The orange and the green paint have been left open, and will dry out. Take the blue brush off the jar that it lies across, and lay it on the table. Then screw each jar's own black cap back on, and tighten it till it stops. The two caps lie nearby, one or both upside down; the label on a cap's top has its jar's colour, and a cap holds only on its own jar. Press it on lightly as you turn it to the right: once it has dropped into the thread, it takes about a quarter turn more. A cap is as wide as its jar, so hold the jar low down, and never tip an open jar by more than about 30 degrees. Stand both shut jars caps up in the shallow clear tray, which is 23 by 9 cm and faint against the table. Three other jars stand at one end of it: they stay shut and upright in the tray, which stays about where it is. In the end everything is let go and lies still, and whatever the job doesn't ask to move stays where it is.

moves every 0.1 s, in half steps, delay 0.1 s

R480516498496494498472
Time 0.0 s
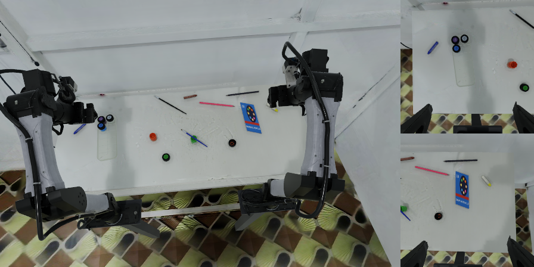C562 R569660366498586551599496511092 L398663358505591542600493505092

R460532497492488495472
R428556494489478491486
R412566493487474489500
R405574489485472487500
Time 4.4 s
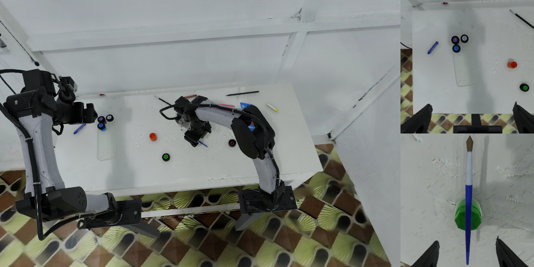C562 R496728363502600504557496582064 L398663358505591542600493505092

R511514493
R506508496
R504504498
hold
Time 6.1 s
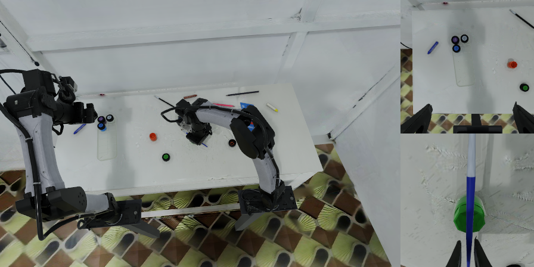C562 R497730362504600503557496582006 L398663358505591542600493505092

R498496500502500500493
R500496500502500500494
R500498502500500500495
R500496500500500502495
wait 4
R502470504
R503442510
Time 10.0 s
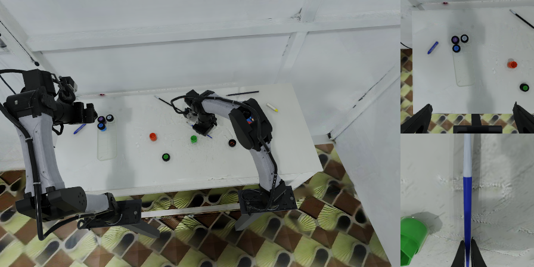C562 R503736376503600503557496582006 L398663358505591542600493505092

hold
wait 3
R500498500500500500540 L500500500500500500472
R500498500500500500540 L502500500500500500472
R500492500500500500540 L508504503502504500486
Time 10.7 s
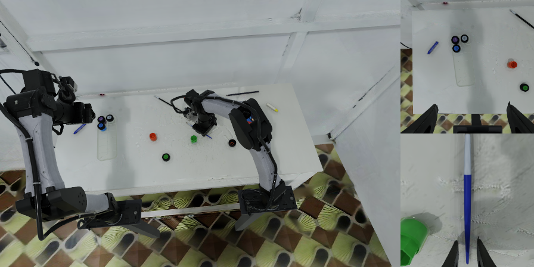C562 R503736376503600503557496582044 L398663358505591542600493505065

R500488500500500500520 L512508503
R504466498500502500512 L535522509506516496500
R506446496502506500500 L563532515512528495500
R523432492504518502500 L599544518517544493500
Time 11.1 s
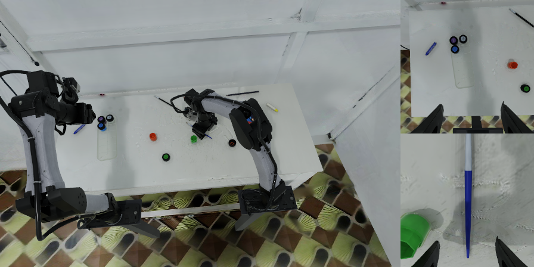C562 R503734375504600501557497582063 L400666360506590542600493502064

R537422489508530505500 L621552519521554490500
R560432481510546505500 L633558520521560488500
R583454468506558502500 L635562518521560488500
R595480459502564500500 L635562516519562487500
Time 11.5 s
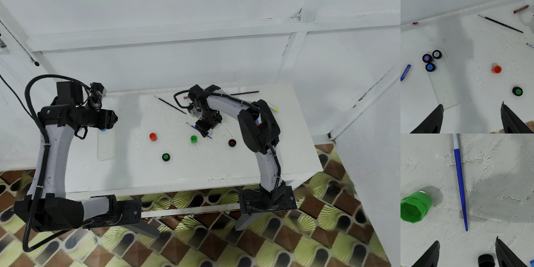C562 R509725373504600502567496574063 L417677365520585549597491475064

R595492459502568500500 L633564512519562487500
R593490459502568502500 L633562512519564487500
R591488459504568502500 L635566512519564489500
R575488466504560502500 L633572512517564489500
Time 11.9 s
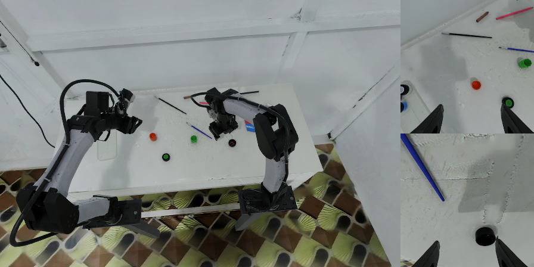C562 R524725366505600500586495550063 L438687369540576551584492446064

R560490471504550502500 L632576510515564491500
R536494481504532502500 L610564503511556493500
R521496486502520500500 L592550497509548493500
R509496491502512500500 L559524493506532494500
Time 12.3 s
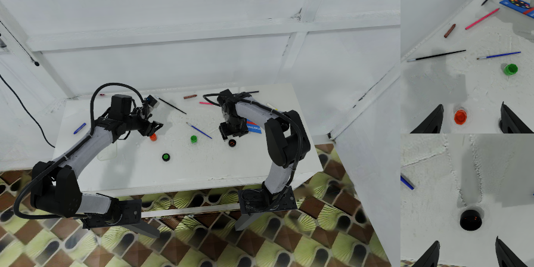C562 R532724363505600500595495531063 L456699372556570544565495424064

R509496491502510502500 L535508489502522496500
R509496491502508502500 L521500488502514496500
R507496490502508502500 L517498489502512496500
R507496492502506500500 L515500489500510496500
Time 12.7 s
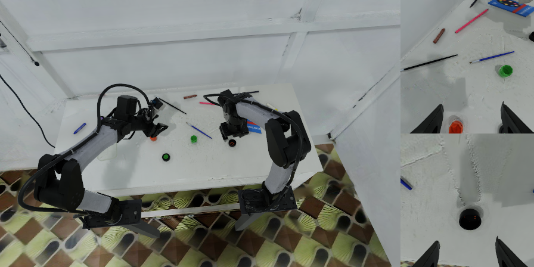C562 R532724362505600499596495529063 L460701372560569540559496420064

R504496496 L515500491500510498500
L513500493500508498500
L508500495
L504500496
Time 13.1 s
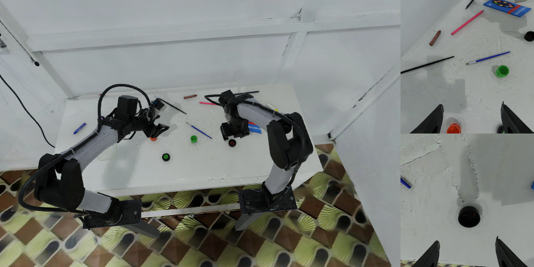C562 R533723361505600500596495526063 L461701371562569538556495417064

hold
hold
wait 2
R500508500
R500516500
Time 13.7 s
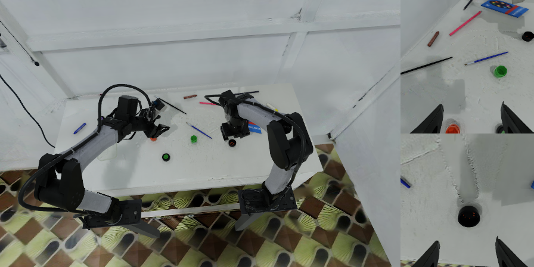C562 R533724361505600500596495526063 L462701371562568538555495417064

R500528500
R502538500
R504544500
R504552496
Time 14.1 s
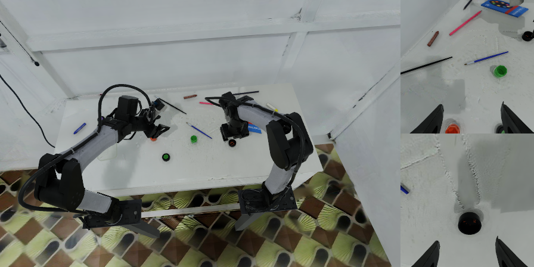C562 R533727362504600503597496526063 L462701371562568538555495417064

R504552494492498497500
R505548492492498497500
R505538492492498497500
R504532494492498497500
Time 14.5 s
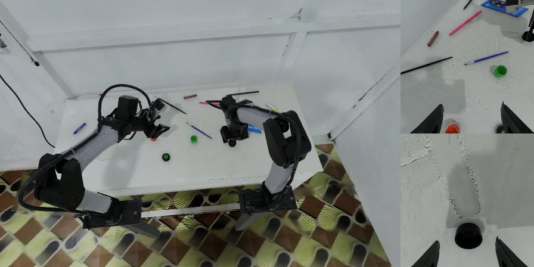C562 R533732363503600504597496525063 L462701371562568538555495417064

R505526492492498495500
R503522492492498495500
R503520492494496498500
R500520494494496498500
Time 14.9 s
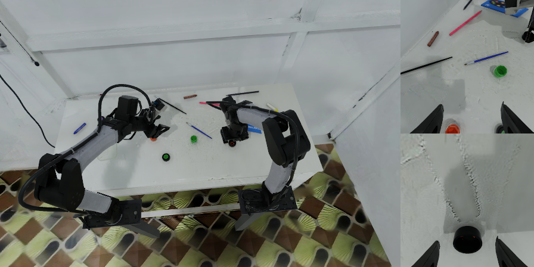C562 R533733363503600503597496525063 L462701371562568538555495417064

R501518492492496497500
R500514494494496498500
R500508498
hold
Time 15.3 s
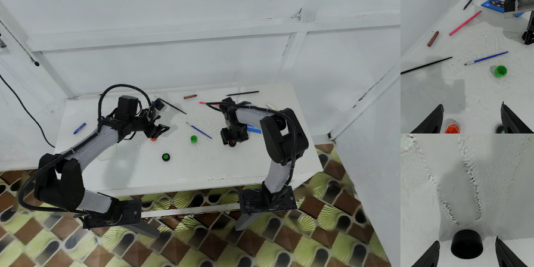C562 R534735362505600501597495526063 L462701371562568538555495417064

hold
R498500500500500500491
R498498502500500500491
R498498502500500500482
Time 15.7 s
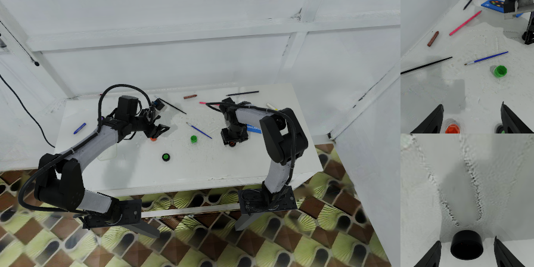C562 R534736362505600501596495526057 L462701371562568538555495417064

R498498502500500500482
R498498502500500500482
R498498502500500500482
R498498502500500500482
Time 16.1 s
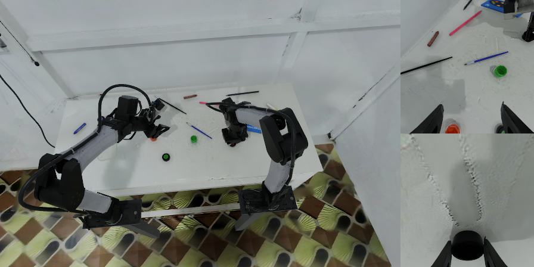C562 R534736362505600500596495526034 L462701371562568538555495417064

R498498502502500500482
R498498504502502500491
R500498502500502500491
R500498502500502500491
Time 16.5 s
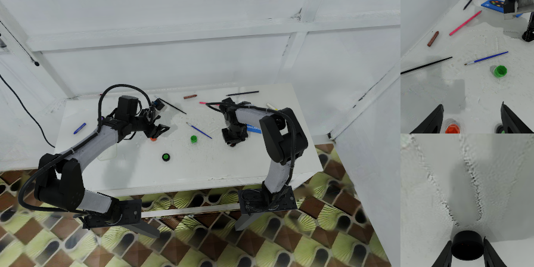C562 R534736362505600500596495526034 L462701371562568538555495417064

R500498504
R498498504
R498498504
hold
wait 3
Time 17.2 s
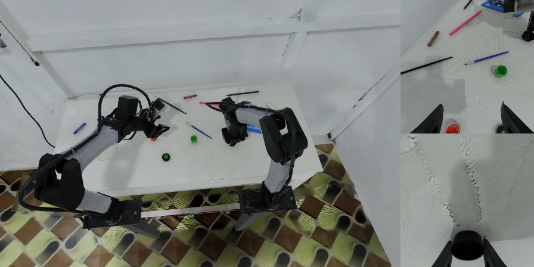C562 R533736362505600501596495526034 L462701371562569538555495417064

hold
R500472500 L504496500503506492512
R500444500 L508492499507512483512
R479422506501500516490 L515488493508524469506
R459406515506502533490 L519486485509534459500
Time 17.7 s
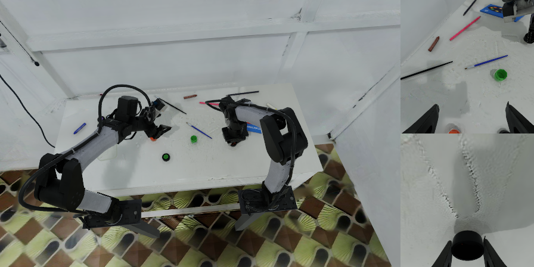C562 R534732361506600496596495526034 L463700371566564539553496415075

R434412517504504552490 L521484482510540453500
R423426512499506566490 L526488474508544450500
R415438505492504572490 L528486470508548450500
R408440501490502577490 L527484468506548450500
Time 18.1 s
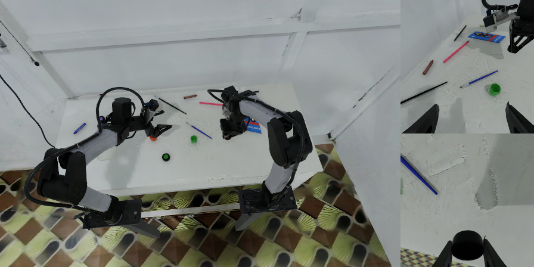C562 R526722363484599496596516522034 L465697372584542534538498408075

R401432506492502580490 L525484468504548450500
R401430504492502582490 L521488465498548450500
R402428502490504581490 L513496465489542459500
R406432497486504581490 L507508464476538470500
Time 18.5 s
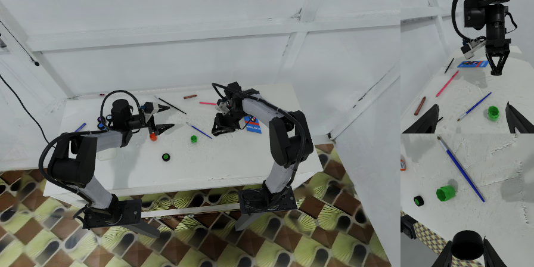C562 R513715366449586494584551520034 L468692370597513519518510402075

R411438487480504579490 L500514472469526484500
R418446476474502578490 L495518482466516493500
R420448470468500576490 L493514489474508498500
R424450466462498573490 L492508495486504499500
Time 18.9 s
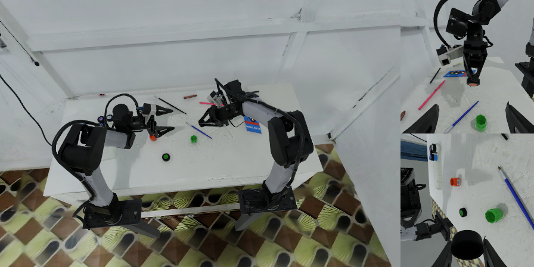C562 R496705372415553500552583520034 L469691367600504506506502400075

R425454458458494571490 L492510499490502499500
R429468454449492566490 L492510501492502501500
R450494450438490545490 L492510501492502501500
R463518457428488527490 L496504502
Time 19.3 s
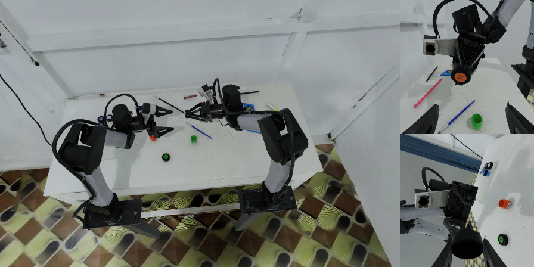C562 R482694372401511497509596527034 L468692367600504505505497400075

R482524471439492509490
R496522480454496500490
R503518482470498496490
R503514484484498497490
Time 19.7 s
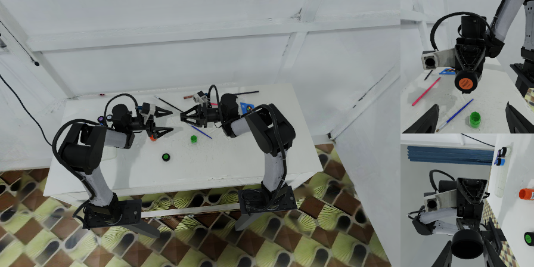C562 R480695370400504493504600506034 L468693366600504504504497400075

R503514484490498497490
R503516484494498498490
R503510486 L500496502
R501504490 L500496502
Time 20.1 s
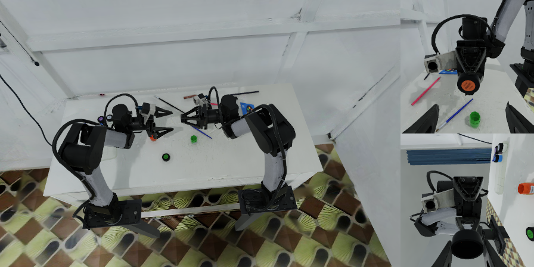C562 R480696369400505493505600500034 L468693366600505504504496400075

R500500494 L500496502
L500496502
L500496502
L500496502
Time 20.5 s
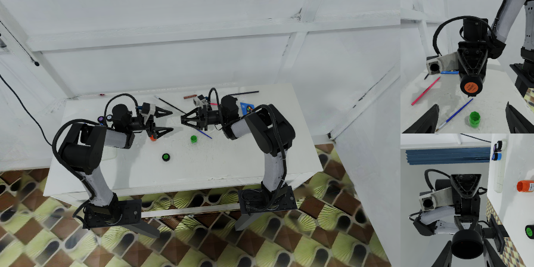C562 R480697368400505492505600500034 L468693366600505504504496400075

L500496502
L500496502
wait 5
L508500501
L514502501
L526506502
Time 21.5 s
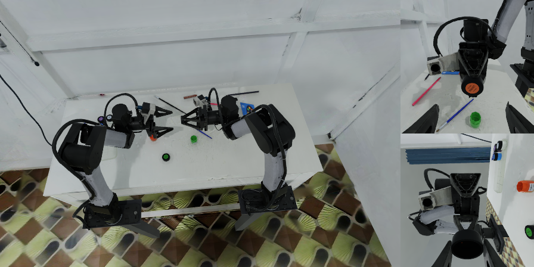C562 R480697368400505492505600501034 L468692367600504504504496400075

L536508505
L546510504
L548508506
L542506507
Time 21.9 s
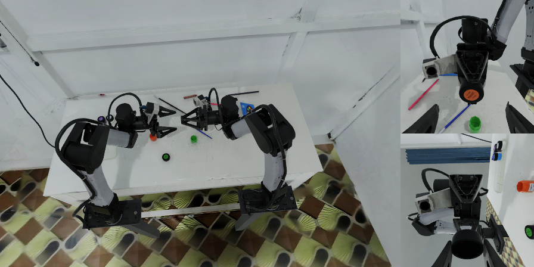C562 R480697368400505492505600501034 L472693367600504503503497400075

L536506507
L528508506
L522508506
L516508505
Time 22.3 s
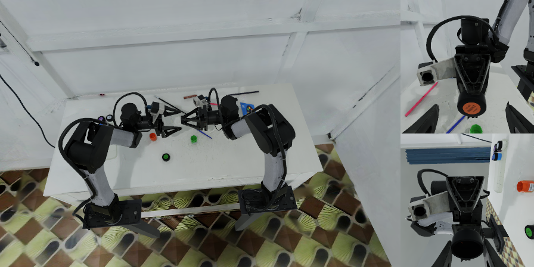C562 R480697368400505492505600501034 L476693367600504503503497400075

L512508503
L512508501
L512508501
L510508499
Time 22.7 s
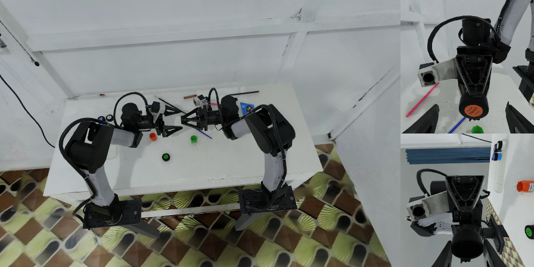C562 R480697368400505492505600501034 L477693368600504504504498400075

L508508501
L504504500
hold
hold
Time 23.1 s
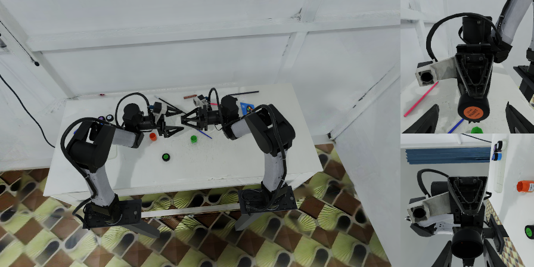C562 R480697368400505492505600501034 L478694368600505504505497400075

hold
hold
L500500498500500500460
L500500498500500500460
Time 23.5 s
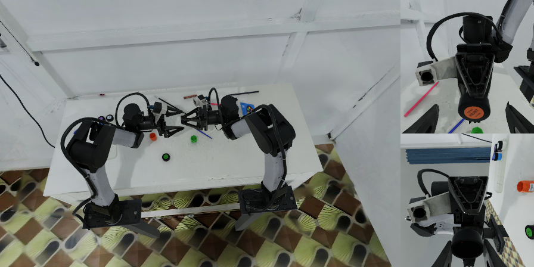C562 R480697368400505492505600501034 L478694368600505505505497400065

L500500498500500500460
L498500500500500500463
L498500502500498500466
L498500502500498500466
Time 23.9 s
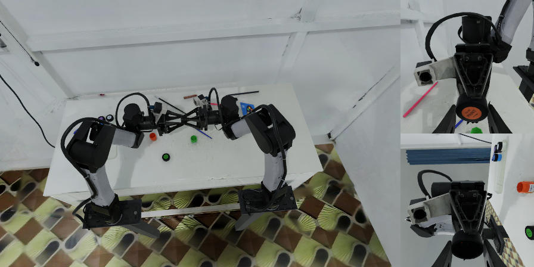C562 R480697368400505493505600501034 L478694368600505504504497400034

L498500502500500500466
L498500500
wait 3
R500500498500498500530
R502500498500498500530
R508500501500500500519 L492502499
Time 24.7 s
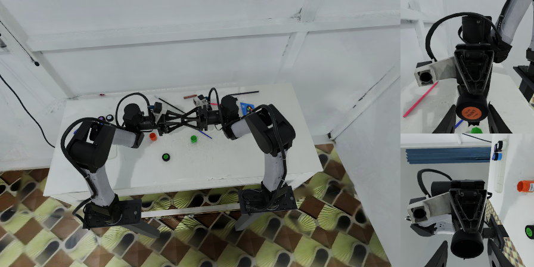C562 R480697368401505491505600501063 L478694368600505504504497400034

R514500505 L488502499
R539502511504506498500 L474508494497498508490
R561504513508506495500 L460514493495496516490
R575510520525514488500 L459512489496490530490
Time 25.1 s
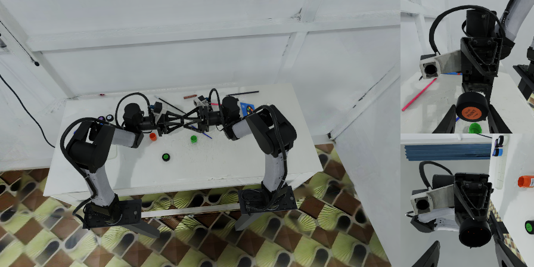C562 R483697367401506490506600501063 L477697368599509505506489401034

R573512520544516481500 L467500485505490542490
R565512519566518477500 L477494492514490549490
R560510523582518476500 L481486515526492552490
R560516529588520473500 L482492523524490554490
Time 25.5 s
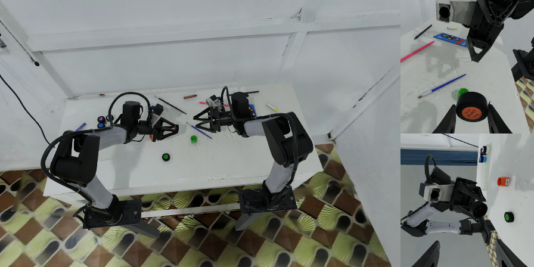C562 R494699367402518497517598510063 L472704365593535506517470406034

R562526533585522468500 L484502521516490557490
R561530535583524466500 L487508515509490559490
R563532535579526464500 L485506517505488559490
R565534535573526462500 L481508519502486558490
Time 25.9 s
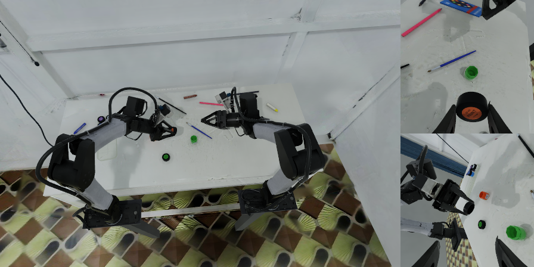C562 R503700369405528515531584545063 L470709364577564507531473409034

R567536535569528461500 L481510519498484558490
R570538533565528461500 L479518518493482560490
R570538533563528461500 L479528516487480561490
R572534534563530461500 L477534514485478561490
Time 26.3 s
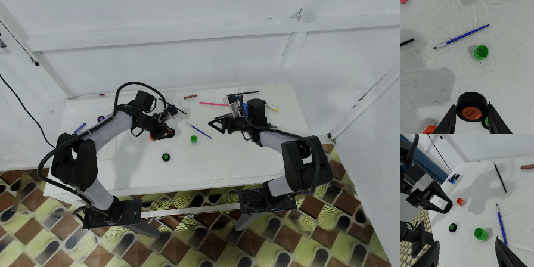C562 R511704371413533536549557566063 L467713364551586505543480412034

R572534532563530461500 L477532514485476561490
R574534532559530460500 L479530514485476559490
R574536530555530460500 L481530515488474557490
R566534527545528465500 L485536515492478548490
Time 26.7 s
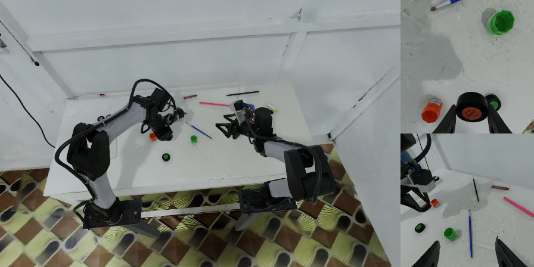C562 R520706373423528557563522574063 L465720364519598495556485418034

R556532522536524471500 L487540515495480538490
R541526519520520479500 L489546511498486524490
R529528516505516486500 L495550510501490512490
R523526516497512492500 L500546504502494506490
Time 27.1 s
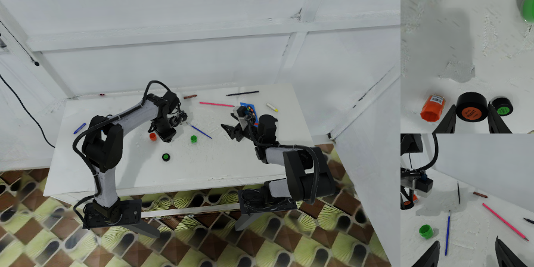C562 R526707375430523568570499572063 L463728366501600492563493423034

R519524514494510494500 L498548494500494504490
R517522513492510495500 L495546484496496504490
R517522513492510495500 L497540482494496504490
R513518511494508498500 L499528482494498504490
